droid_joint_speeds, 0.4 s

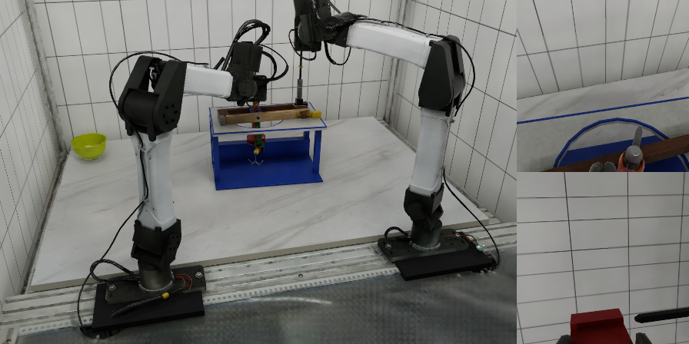R joints 40 91 98 -20 54 101, 420 -135 424, 96 -25 -15, -14 4 -99, 37. L joints -41 95 75 -2 -25 -10, 422 20 269, 91 -25 -34, -27 -96 0, 0. Camera -759 259 685, 85 -19 -49, -22 -98 0

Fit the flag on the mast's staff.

[0.01, -0.01, -0.07, 0.07, 0.01, -0.01, 1.00, -0.09, -0.22, -0.23, -0.01, -0.08, -0.04, 1.00]
